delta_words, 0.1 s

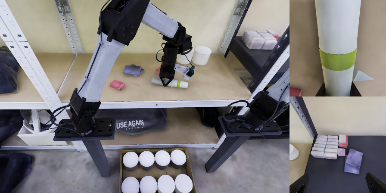R 675 182 620, -4 55 84, 100 -1 5, 95. L 113 481 569, -1 100 -2, -21 -2 -98, 32. Camera 974, 2 72 70, 100 -2 0

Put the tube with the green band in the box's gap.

R right 0 L up 13 tipaway 0 close 5
